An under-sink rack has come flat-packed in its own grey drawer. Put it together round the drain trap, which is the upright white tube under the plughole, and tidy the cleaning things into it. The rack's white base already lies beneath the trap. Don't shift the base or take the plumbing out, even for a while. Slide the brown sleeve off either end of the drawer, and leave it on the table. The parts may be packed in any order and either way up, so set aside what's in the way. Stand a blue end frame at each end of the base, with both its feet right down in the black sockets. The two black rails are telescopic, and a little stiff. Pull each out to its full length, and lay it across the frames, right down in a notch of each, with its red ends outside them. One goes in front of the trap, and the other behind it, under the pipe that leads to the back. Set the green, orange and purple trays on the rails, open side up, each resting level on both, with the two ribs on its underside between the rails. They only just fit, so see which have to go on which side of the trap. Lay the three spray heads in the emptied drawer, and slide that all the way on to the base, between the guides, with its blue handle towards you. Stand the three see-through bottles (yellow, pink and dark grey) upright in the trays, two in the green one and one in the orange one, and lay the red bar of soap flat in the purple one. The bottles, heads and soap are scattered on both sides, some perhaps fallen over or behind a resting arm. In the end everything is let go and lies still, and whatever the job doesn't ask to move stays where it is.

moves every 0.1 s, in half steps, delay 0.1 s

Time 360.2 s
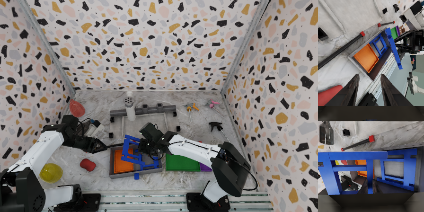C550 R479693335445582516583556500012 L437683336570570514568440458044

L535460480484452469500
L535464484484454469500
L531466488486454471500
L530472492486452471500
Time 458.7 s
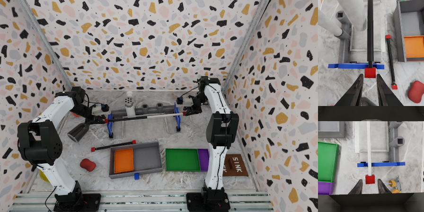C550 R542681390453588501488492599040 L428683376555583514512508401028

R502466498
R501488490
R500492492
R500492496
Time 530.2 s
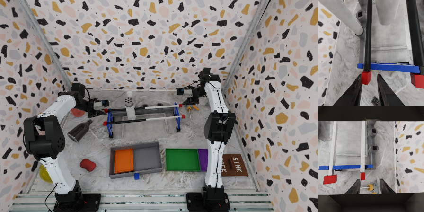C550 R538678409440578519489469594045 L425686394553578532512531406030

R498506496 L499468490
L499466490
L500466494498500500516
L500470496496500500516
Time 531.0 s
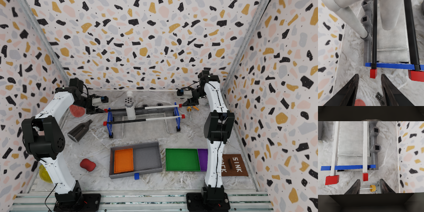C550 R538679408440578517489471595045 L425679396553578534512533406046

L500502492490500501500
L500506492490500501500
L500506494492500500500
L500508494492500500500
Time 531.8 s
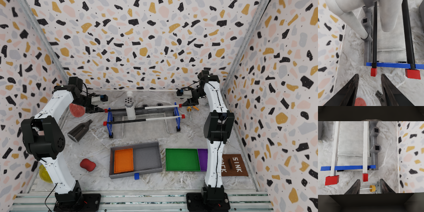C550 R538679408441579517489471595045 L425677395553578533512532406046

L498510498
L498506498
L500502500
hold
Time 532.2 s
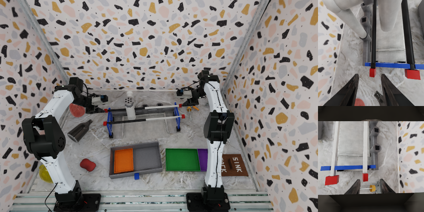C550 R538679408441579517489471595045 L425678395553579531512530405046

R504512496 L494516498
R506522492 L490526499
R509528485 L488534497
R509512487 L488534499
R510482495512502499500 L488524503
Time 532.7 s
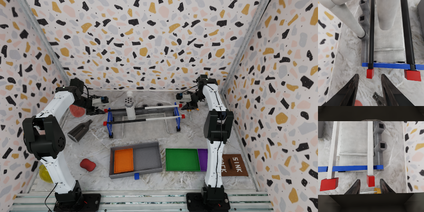C550 R538688406441580511488477597045 L425681394553579530512528405046

R504466504516502499500 L492520506
R500464506516502499500 L498518508
R498474504512502501500 L500520508
R496484500508502502500 L504522508
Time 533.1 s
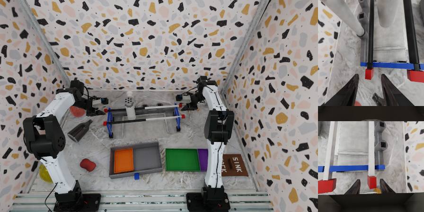C550 R538689406441579514488474596045 L424683394553579531512529405046

R494486498506502500500 L506522508
R494480498506502500500 L504518506
R496474498506502502500 L502514504
R498474496 L502510502
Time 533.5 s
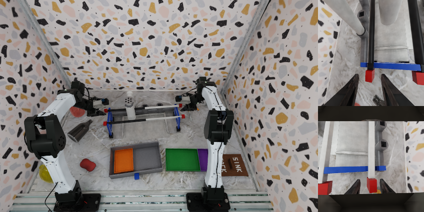C550 R537690407441579515487473595045 L424685395553579531512530405046

R500474494 L502508500
R500474494 L502508500
R500472494 L502508500
R500472496 L502508500
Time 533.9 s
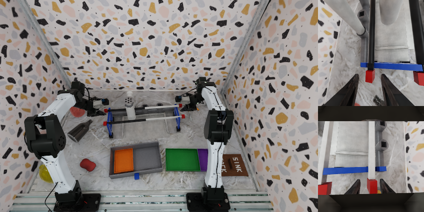C550 R537690407441579515488473595045 L424685396553579532512530405046

R500478498 L502504500
R500488498
hold
R500506498
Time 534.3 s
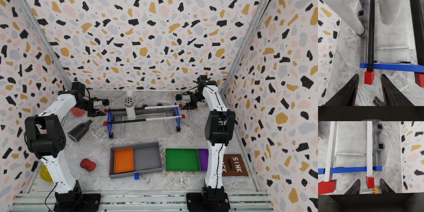C550 R537686406441579518489470595045 L424686396553579532512530405046

R500506500
R500504500
R500504500
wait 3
R500504500
R500504500
R500504500
R500504500
R500504500
R500504500
R500504500
R500504500
R500504500500500498460 L500500500500500500460
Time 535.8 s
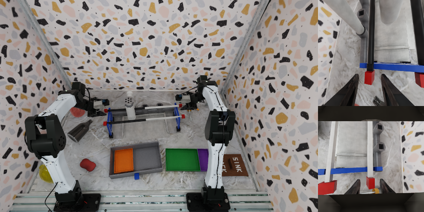C550 R537686406441579517489471595046 L424686396553579532512530405046

R500504500500500498460 L500500500498500500460
R500504500500500498475 L500500500498500500475
R502504500500500498489 L500498500500500500489
R502502500500500498489 L500498502500500500489
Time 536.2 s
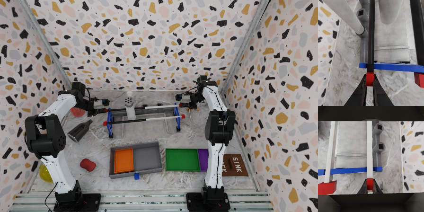C550 R537686406440578517489471595012 L424686395553579531512530405012

R502502500500500498489 L500498502500500500489
R502492500 L500488502
R502482500 L500476502
R502482502 L500476502
R502484504 L500480504
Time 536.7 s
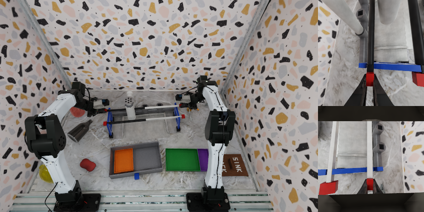C550 R537686406440578517489471595012 L424685395553579531512529405012

R502492504 L500488502
R502496502 L500492502
R502496504 L500492504
R502496504 L500492504
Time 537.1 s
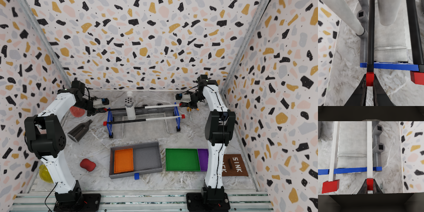C550 R537685406440578517489472595012 L424684395553579530512529405012

R502496504 L500492504
R502498504 L500494504
L500494502
L498496502
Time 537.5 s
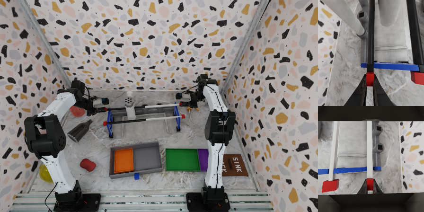C550 R537684406440578517489471595012 L424684395553579531512529405012

hold
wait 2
R500502504514500501490 L498496504516500501490
R500502508530500502490 L498496506530500502490
R501498510542500504490 L498494508544500504490
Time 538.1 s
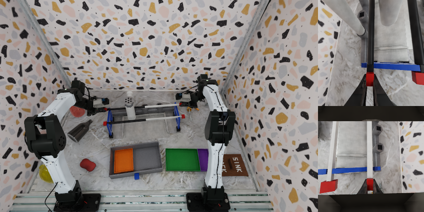C550 R537686406440578518489470595012 L424685395552579532512530405012

R499476518554500503490 L499474518556500505490
R500476528558500505490 L499472524560500505490
R500476532560500505490 L498472530562500507490
R500478534562500505490 L498470532564500506490
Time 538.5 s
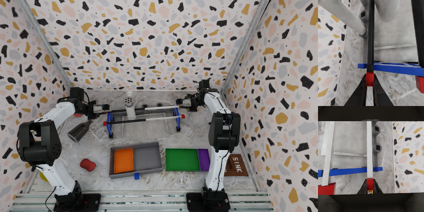C550 R537687406438571533490452587012 L424686394551573546511548413012

R500478534562500505490 L500470532564500506490
R500478532562500505490 L500472530565502508490
R500478530562500505490 L500472528565502508490
R498478528562500505490 L501472524565502508490
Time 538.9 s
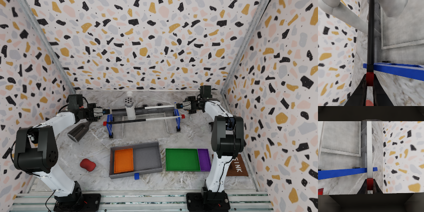C550 R536686408436559549492431572012 L424686396549559564509569428012

R497478526560500505490 L501472520563502509490
R499480524560502505490 L501472518563502509490
R499480522560502507490 L503470516563502509490
R501488516546502503490 L503480512548502507490
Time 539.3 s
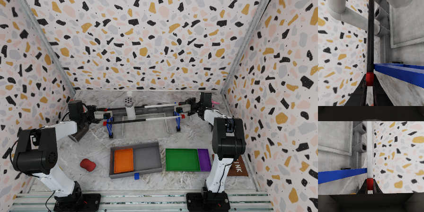C550 R536686411434542562494415552012 L424685399547543577507585449012

R503496514532502502490 L505490510534502504490
R503496512520502501490 L504490506522502503490
R502494506514502499490 L506490504516502503490
R502494504510502499490 L506490500512502503490
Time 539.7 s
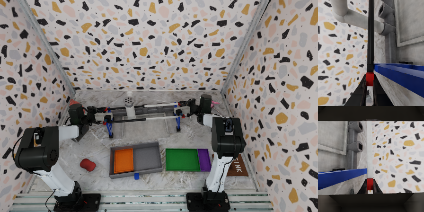C550 R536686413434533567495409540012 L423685400546533582506591460012

R502494502510502499490 L506492500512502501490
R504496502508502500529 L506492500510502501530
R502496502508502500529 L506494500510502501530
R502498500506502500523 L506496500508502502522
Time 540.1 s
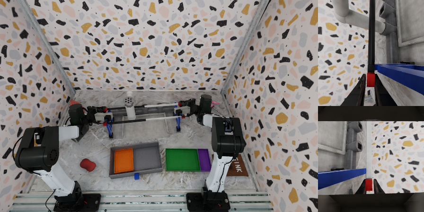C550 R536686413434532568495408538028 L424684400546531583505592462029

R500494500 L502502498
R500494500 L498506496
R500494500 L498506498
R498496498 L498506498
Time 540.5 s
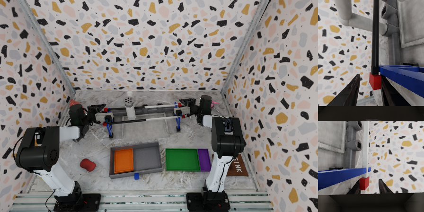C550 R536686413435531569494407536040 L424683400547529584505594465040

L498504498
L498504498
L498504498
R517490481 L487496477
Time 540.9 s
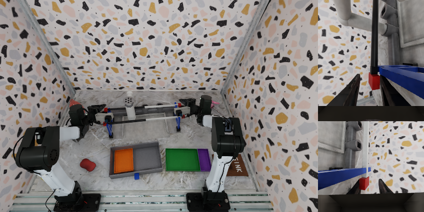C550 R536686413435531569495407536040 L424683400547529584505594465040

R530484466 L478490459
R536478458 L475482453
R524460471490498499500 L478460469490500499500
R507454482476496497500 L489456485476500497500
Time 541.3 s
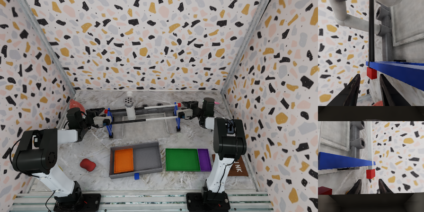C550 R541687409436533570496408539040 L422685395547531583505592462040

R495458488462494496500 L496462492460502496500
R495462490454494495500 L496464496454500495500
R495474482448496493500 L497474488446500493500
R495486474442496493500 L497484480442500493500
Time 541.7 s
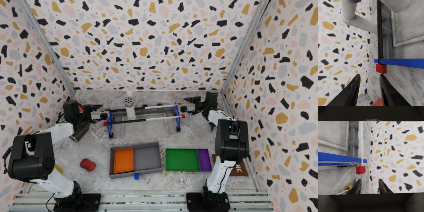C550 R542680411436543564495414552040 L422679396548542577506586449040

R494504472438496493500 L497490476440500493500
R494518472434496494500 L497500476438500493500
R494536472429498492500 L495518476433498492500
R494540470427498492500 L493526476431498492500
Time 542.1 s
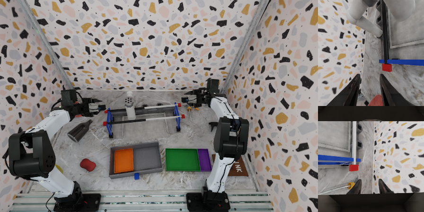C550 R543674413438557554493428568040 L421674398550557565508572431040

R494536472429496492500 L491524478433498492500
R496532472432496494500 L489518481436498494500
R496530464444496495500 L491514474450498495500
R493528452456496496500 L492512468464498496500
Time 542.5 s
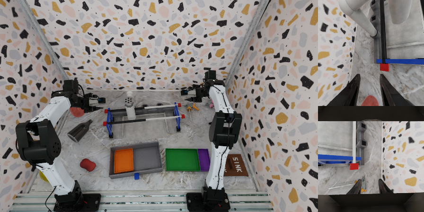C550 R544675416440570538491447584040 L421676400552571548510551415040

R491524448468496498500 L494510462476498497500
R490512461480496499500 L493500474486498499500
R491506474488496501500 L493496486492498500500
R491504480490496501500 L491494490494498500500
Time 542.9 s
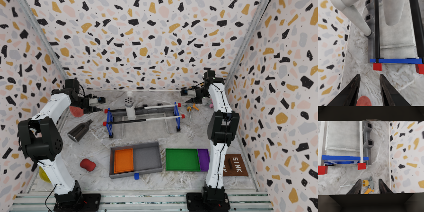C550 R544678413441575529491458590040 L421678397553575540511541410040

R491502484494496500500 L494492494
R493502490 L494494496
R496502496 L498498498
hold
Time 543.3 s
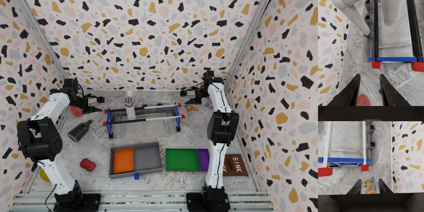C550 R543678411440576526489461591040 L420677396552576539512539409040

hold
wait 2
R509492479498508502500 L511490483498492500500
R516484459496514502500 L524480463496484498500
R523482443492530504500 L533484446492470496500
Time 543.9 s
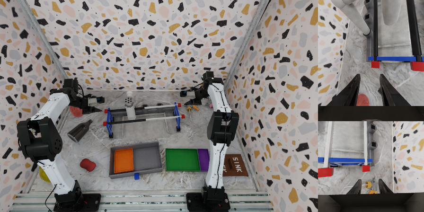C550 R542681409440577523490464593040 L420678395551577539513538408040

R527462446500542504500 L539482442492458494500
R537460450504552504500 L545486443492450494500
R544468454504556504500 L541498446490444493500
R547482453500558504500 L539506444490440493500
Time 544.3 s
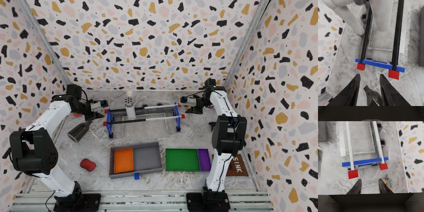C550 R544682395442578526506472596040 L426678384545579541528531409040

R547492451498558504500 L537508444490438493500
R547494447498560504500 L537506444492436492500
R547494445498560504500 L537504444492434492500
R547492443500560504500 L535508444492434492494
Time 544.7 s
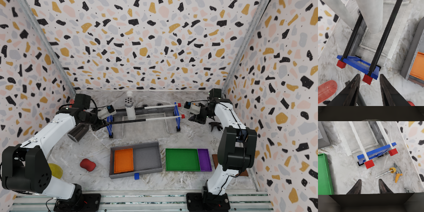C550 R549684382449579534531479593040 L434681372536583544551523417040

R547492445500560502500 L533510442492432492494
R547496443498560502494 L531512442490430493500
R549498441496560504494 L529512440490430493500
R549502439496560504500 L527514438489430491500
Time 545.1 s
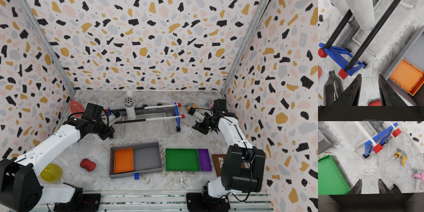C550 R554686370459580543554484583036 L442683361525585546571516431035

R549504437494560504500 L522520431488428493500
R547506435494560504500 L520522427488428493500
R549506435494560504500 L520522427488428493500
R548510429492560504500 L518522427488426495500
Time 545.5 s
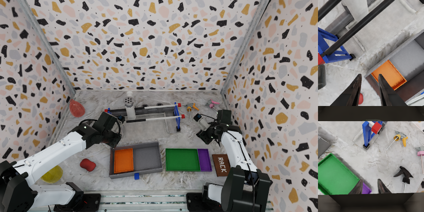C550 R559688358469582548574489566035 L450685350515588544587510451035

R546514425490558505500 L516522427488426495500
R544516423490558505500 L514524429486426497500
R544518419488558505500 L516522435488426497500
R544520419488558505500 L517518443490426495500
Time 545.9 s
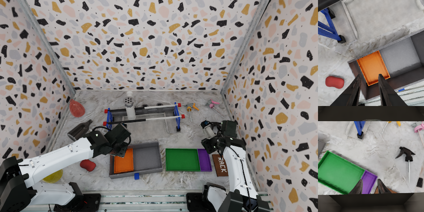C550 R565690346480584550589494545035 L456689337505592539597505476035

R542522422486558505500 L513514449492428494500
R536522430486554505500 L508530456494440496500
R529520444488548505500 L506542464498454500500
R526518455490542505500 L504548468500466502500
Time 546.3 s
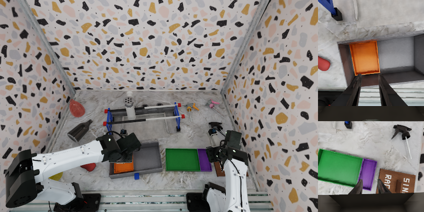C550 R570693335491587549598499521035 L461693328498595532600501503035

R518514471494532502500 L495540480502476504500
R519518477496524500500 L490524493506484502500
R517522481500516498500 L490512501508490502500
R517526481500514498500 L490508503508494504500
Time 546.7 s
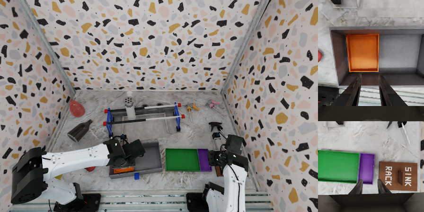C550 R571695330495588546600501508035 L462698325495595530599501513035

R515520485502510496500 L488506503506496504500
R514514491504508496500 L486506501506496506500
R514512493504506496500 L488504501506498504500
R514512495506506496500 L492502500
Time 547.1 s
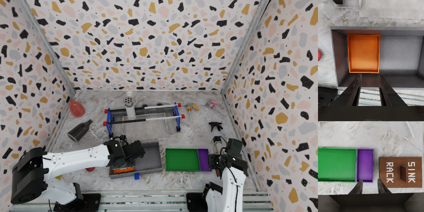C550 R572699326496590544600502503035 L462698325494595531599502515035

R514512495506504496500 L496498502
R512508499508504496500 L500496502
R510502503508502496500 L502494502
R508498508510500495500 L502496500
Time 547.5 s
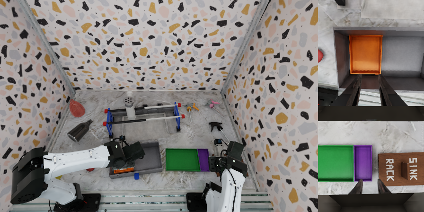C550 R573701324498590543600502501035 L461699325492594533599503515035

R507496510510500495500 L502496500
R507496510510500495500
R507494512510502495500
R507494512508502496500
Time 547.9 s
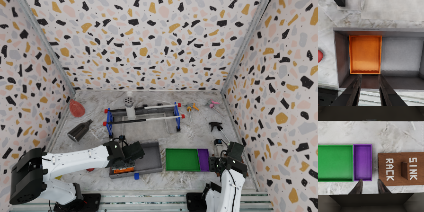C550 R573701324498590543600502501035 L461698325493594533599502515035

R505496510508502498500
R504498506
R502498504
hold
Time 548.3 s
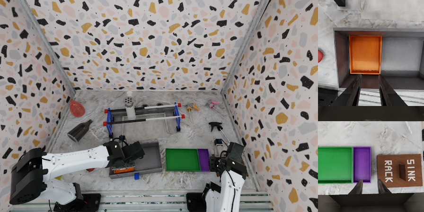C550 R574701325499589546600500501035 L461698325493594533599502515035

hold
hold
hold
R501526512 L497524514
R501554524 L494550530
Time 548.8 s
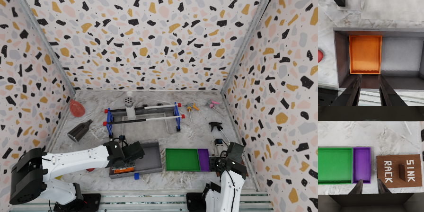C550 R574701326500588547600500500035 L461698325493594533599502515035

R501556522 L496552528
R504552528 L496560530
R510542539506502494500 L502562528500504500500
R510542539506502492500 L501564526
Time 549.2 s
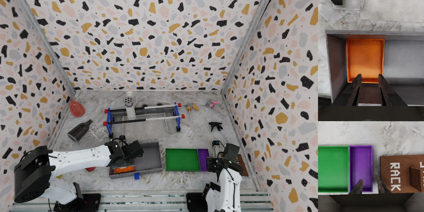C550 R573710328497589545600503500035 L460705329493594534599501516035

R512542535504502492500 L501560524
R516520529506504492500 L505540518
R515504523508504492500 L507524512
R510504507502502494500 L520516507
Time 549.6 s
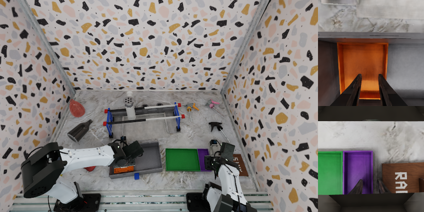C550 R573716332497589546600503500035 L460711332494594535599501515035

R506506500 L534516506
R504508496 L548514507
R504506496 L561508511
R504504496 L563504509
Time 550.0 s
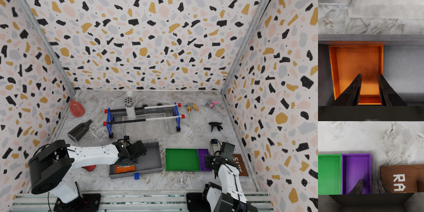C550 R574716333499588547600502500035 L464713333494594535599501514035

R502504496 L558506507
R502504496498500498466 L524480499
R500504496498500498466 L494454492
R502504496498500498486 L477452489496496502500
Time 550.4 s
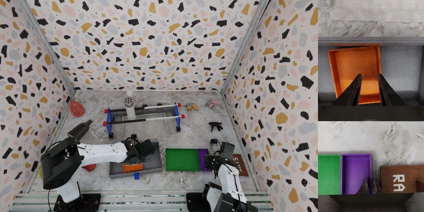C550 R574716334499588547600501500009 L473711335496594535599500513035

R500504496 L457450480
R500504496 L442456471
R500504496 L442472469
R500504496 L428480462494498506500
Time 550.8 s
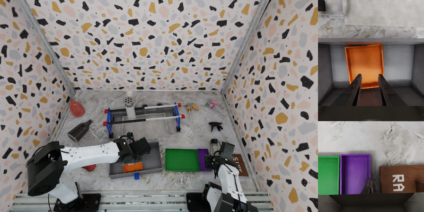C550 R574716334500588547600501500003 L468703332498593536599498513035

R500504496 L422484462494498508500
R500504496 L430488466494498506500
R500504496 L451492479494498506500
R500504496 L473502489494498506500
